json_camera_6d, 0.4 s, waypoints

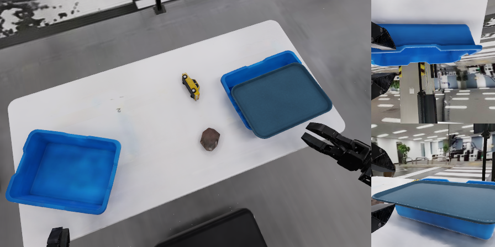R 383 26 712, -70 -50 51, 19 55 81, 53. L -353 308 642, -12 -87 47, 8 -49 -87, 37. Camera 817, 0 -35 -94
{"right": {"position": [0.383, 0.026, 0.712], "rotation": [0.684, -0.669, 0.290, 0.194, 0.551, 0.812], "gripper": 0.053}, "left": {"position": [-0.353, 0.308, 0.642], "rotation": [-0.990, 0.069, -0.124, 0.076, -0.485, -0.871], "gripper": 0.037}}

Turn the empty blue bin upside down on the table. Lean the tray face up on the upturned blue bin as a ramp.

{"right": {"position": [0.399, 0.036, 0.721], "rotation": [0.682, -0.623, 0.383, 0.135, 0.621, 0.772], "gripper": 0.048}, "left": {"position": [-0.364, 0.326, 0.651], "rotation": [-0.995, 0.093, -0.042, -0.008, -0.486, -0.874], "gripper": 0.032}}
